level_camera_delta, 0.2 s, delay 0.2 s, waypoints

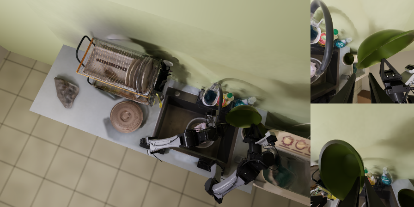R 515 1001 108, 12 9 99, 93 32 -15, 11. L 379 1036 121, 86 33 39, 45 -85 -26, 31. Camera 1535, 0 97 22, 100 0 0

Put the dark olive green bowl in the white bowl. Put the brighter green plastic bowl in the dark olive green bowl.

R520520502494506506489 L484501497500497503501
